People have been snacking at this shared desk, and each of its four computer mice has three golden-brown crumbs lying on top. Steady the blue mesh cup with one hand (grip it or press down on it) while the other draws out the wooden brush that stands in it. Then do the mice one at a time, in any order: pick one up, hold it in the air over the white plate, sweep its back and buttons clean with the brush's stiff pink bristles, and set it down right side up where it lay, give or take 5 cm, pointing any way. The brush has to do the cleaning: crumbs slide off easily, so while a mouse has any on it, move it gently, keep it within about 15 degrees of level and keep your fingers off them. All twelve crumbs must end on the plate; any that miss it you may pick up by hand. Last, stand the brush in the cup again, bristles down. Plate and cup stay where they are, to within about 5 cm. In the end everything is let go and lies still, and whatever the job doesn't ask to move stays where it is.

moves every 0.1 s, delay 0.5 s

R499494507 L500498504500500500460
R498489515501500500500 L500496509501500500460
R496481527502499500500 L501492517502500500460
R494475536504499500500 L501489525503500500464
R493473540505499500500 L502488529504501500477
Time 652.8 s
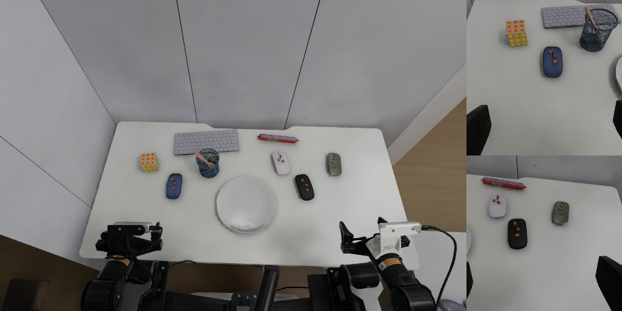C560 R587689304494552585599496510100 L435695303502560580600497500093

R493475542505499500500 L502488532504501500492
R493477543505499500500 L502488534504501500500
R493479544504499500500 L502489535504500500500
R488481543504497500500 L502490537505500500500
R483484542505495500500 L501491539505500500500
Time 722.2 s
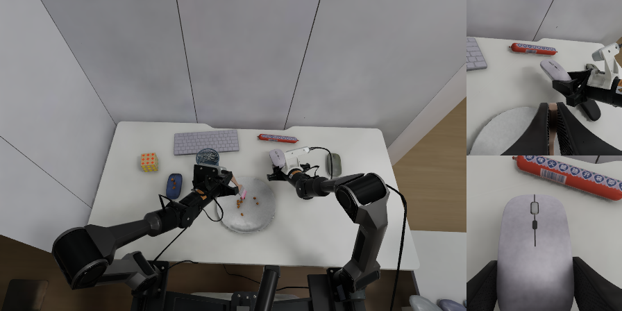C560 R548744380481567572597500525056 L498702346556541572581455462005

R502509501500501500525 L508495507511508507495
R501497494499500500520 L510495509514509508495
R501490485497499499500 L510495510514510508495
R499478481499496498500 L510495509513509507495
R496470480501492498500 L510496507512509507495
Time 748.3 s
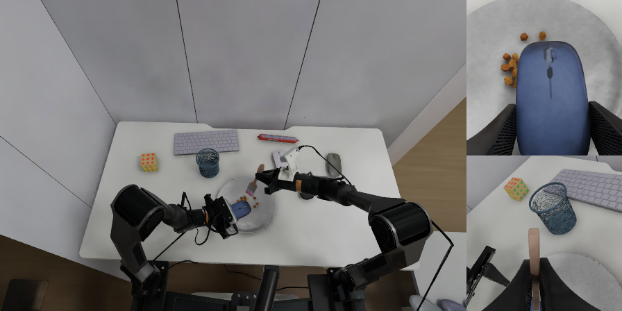C560 R520710350418542538555546570005 L500744328565569532543501410056

L462498522500479500490
L467501517499482500490
L465502517499482500490
L462502519499480500490
L467501515499483501490
L464502515499481501490
L460503516499480500490
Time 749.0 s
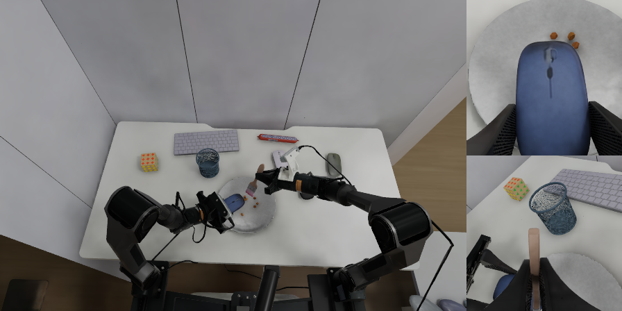C560 R520710350418542538555546570005 L492742334560567544558502419056

L464504513498482500490
L461503514498481500490
L459503514498480500490
L463504510499483500490
L461505509498481501490
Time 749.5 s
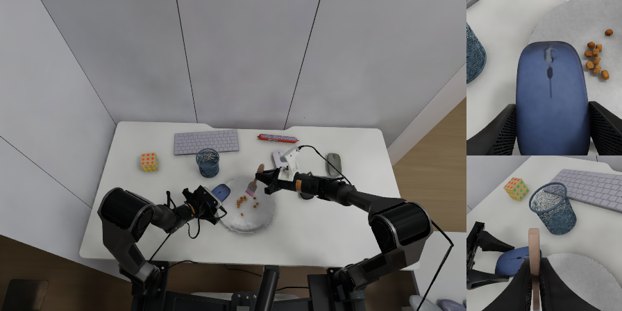C560 R520710350418542538555546570005 L480742342548567557575502434056

L458506509498480501490
L462507507497482501490
R496499503 L460506509498481500490
R492497506501501500495 L458505511498480500490
R491498506 L463505510498482500490
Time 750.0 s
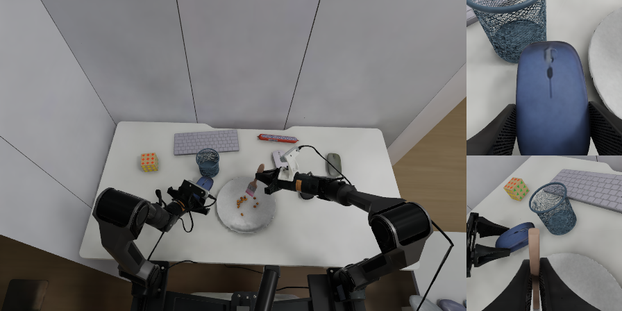C560 R520710350418542538555546570005 L466742349533566567589501455056

R483498513502502499495 L463506509499482500490
R475497520503503498495 L462508508498482500490
R476498519503503498495 L467508505498484500490
R474499521503504498495 L477516504499488499490
R471500523504504498495 L485526502499492499490
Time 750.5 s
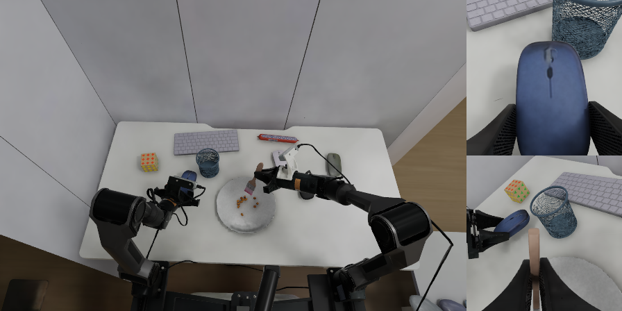C560 R518708351417541539555544571005 L453742354517566573597501476056

R473501523503504498495 L489528501499494499490
R471501524504504498495 L492523501499495499490
R470503525504504498495 L495519500499497499490
R472504523503503498495 L497515500
R471504523503503498495 L497510499499498499525
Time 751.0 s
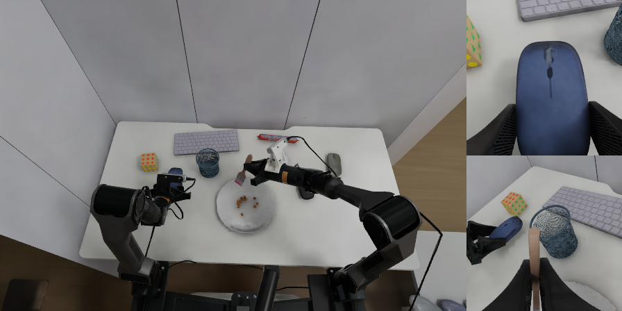C560 R506705360420540544559538572005 L443748357505567574600502493056

R469504524504504497495 L497506499499498499525
R471504522504504497495 L497504498499498499520
R471504523504504497495 L498499491497499500500
R469505524504504498495 L498493485496499500500
R475506520503503498495 L499493483495500501500
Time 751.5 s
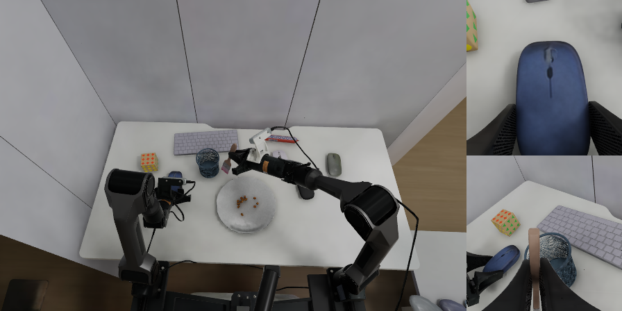C560 R494704370423538550562532571005 L442753357503566575600501494068

R483506513502502498495 L498488478495500501500
R490506508 L498486476495500501500
R493506506 L498485476495499500500
R494506504 L498488479495499500500
R494506503 L498492481495499500500
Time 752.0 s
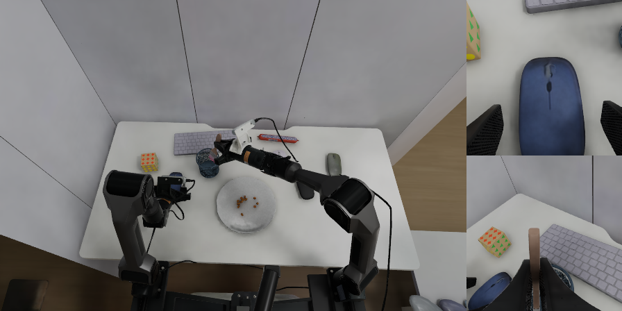C560 R483704379426537556566526571005 L442749357504565576600501495079

R495506502 L499497483495499501500
R497506501 L499499484495500501500
R498506500 L499500485496500500500
R498507499 L499500485496500500500
R499507499 L498500485496499500500
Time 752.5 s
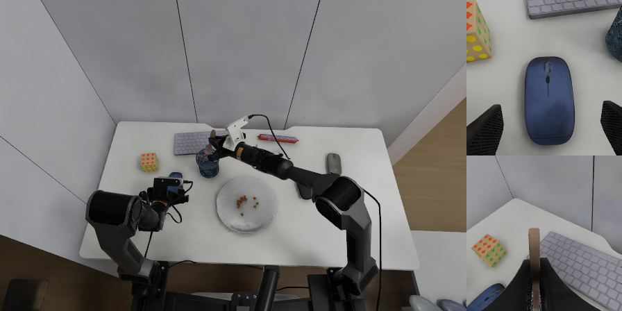C560 R480704382427537558567525570005 L442740351504566575600500495079

R499507499 L499500485496499500500
R499505499 L499501486495499500500
R499503500 L499504488495500500500
L499506489495500500500
L499506491496500500500
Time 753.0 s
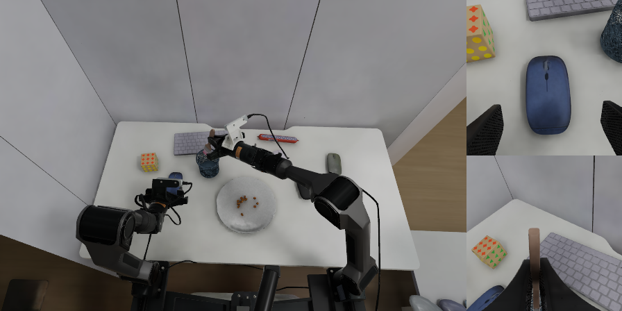C560 R479704382427537557567525570005 L442737349504566575600501494079

L498506492497500500500
L498507492497500501500
L499507492496500500500
L499505494
L499503496
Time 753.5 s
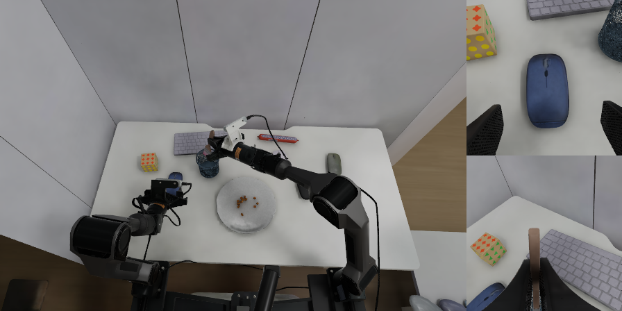C560 R479706382427538557567525570005 L442736348504566575600500494079

L499502498
hold
hold
hold
R497508499500500499495
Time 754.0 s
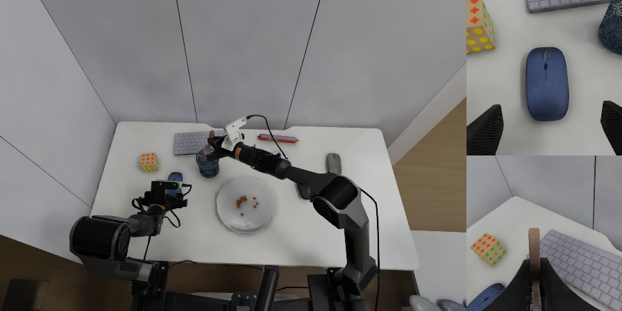C560 R479706382427538557567525570005 L442737346504569573600501494079

R494516499499499498495
R491529500497498497495
R490538501496499496495
R491538501495499496495
R490539501496498495495
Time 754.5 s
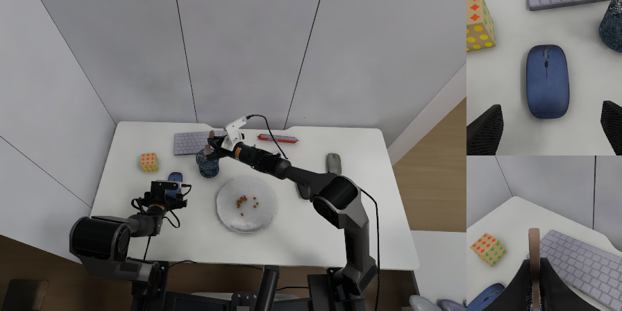C560 R479706382427538557567524570005 L442737346504569573600500494079

R490539502495499495495
R492532502496499496495
R495524501498499498495
R496516500499499501495
R497507500500499501515
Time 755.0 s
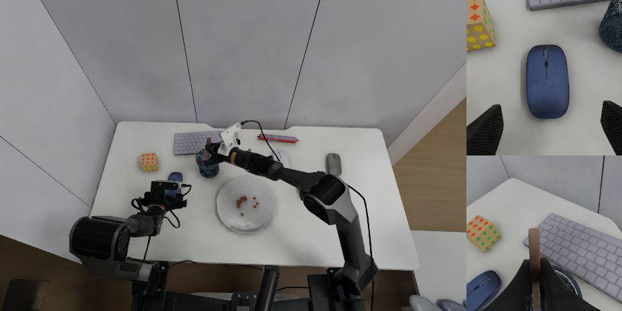C560 R475722382428545553567523571005 L442737346504569573600500494079

R498501501500500502515
R498497501501500502511
R499497501
R499497500
R499498500
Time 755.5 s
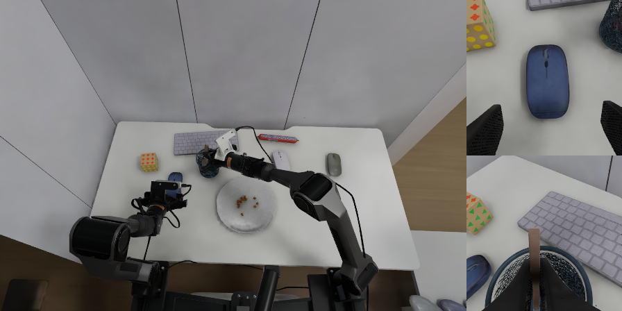C560 R473731382429549550567523571013 L442737346504569573600500494079

hold
R504498499
R508496498499501500500
R516490494
R522481491
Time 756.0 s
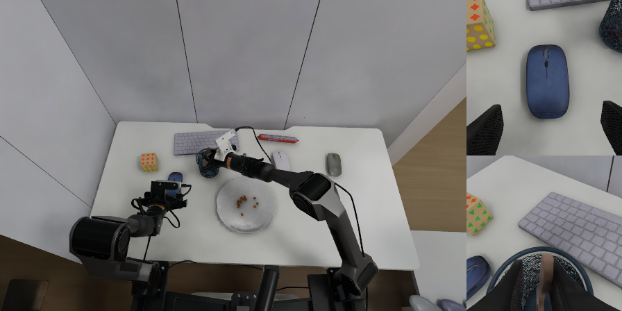C560 R473730382429548551566523571019 L442737346504569573600500494079

R526467488500501500500
R527459486
R528453486
R529453485
R526464489500502498540
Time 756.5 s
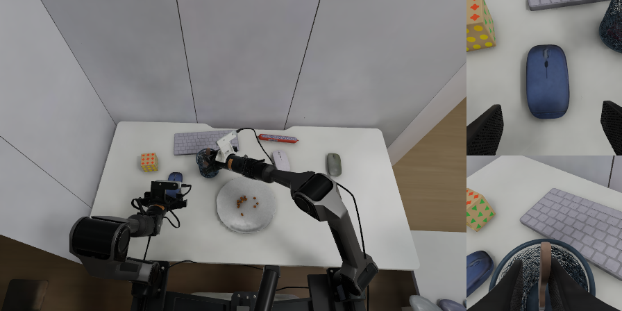C560 R476728379429549550566524571019 L442737346504569573600500494079

R522475493500502497540
R515489498499502497540
R512497502499503497527
R510500504500503498514
R509500505500503498500
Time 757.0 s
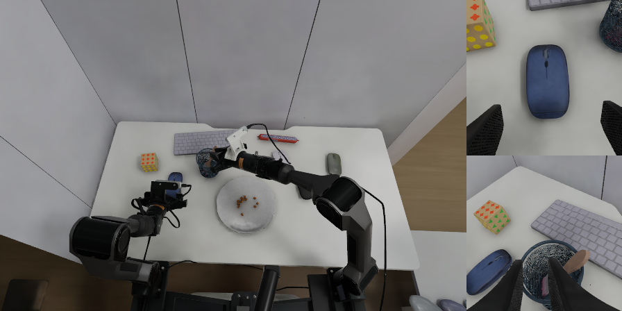C560 R483711372427547549565525572033 L442737346504569573600500494079

R508499504500503499500
R508499504500503499500
R507499504
R504499503
R502500501
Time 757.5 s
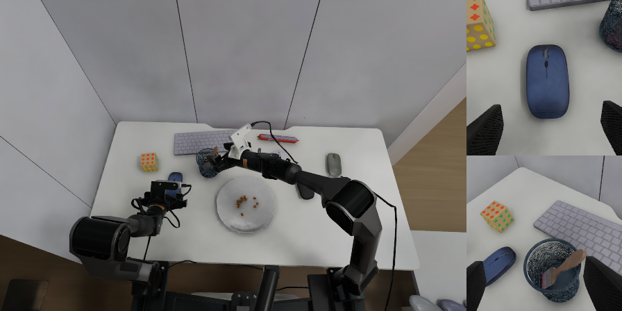C560 R485708371427549549565525572079 L442737346504569573600500494079

hold
hold
hold
hold
hold
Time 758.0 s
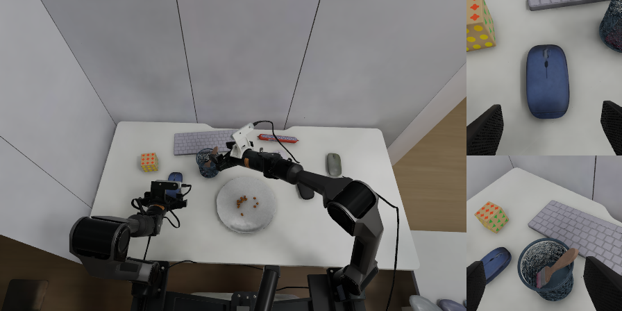C560 R487708372429549551567524570079 L442737346504569573600500494079

hold
hold
hold
hold
hold
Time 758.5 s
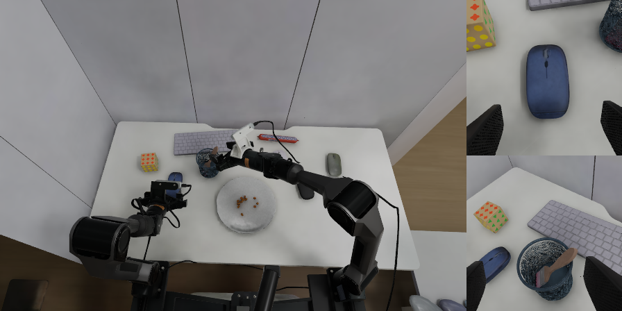C560 R487708372429549551567524570079 L442737346504569573600500494079

hold
hold
hold
hold
hold
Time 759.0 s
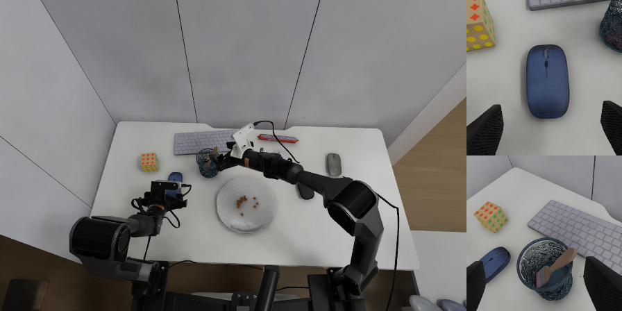C560 R487708372429549551567524570079 L442737346504569573600500494079

done
